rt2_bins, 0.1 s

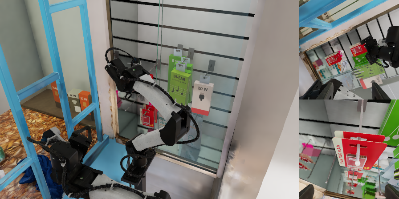R 82 -336 334, 13 -87 -47, -99 -14 -1, 93. L 122 9 299, 25 -97 3, -44 -8 89, 53. Camera -343 515 847, 33 -78 -53, -92 -39 0

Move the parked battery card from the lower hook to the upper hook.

1 128 128 128 128 128 128 0 128 128 128 128 128 128 109
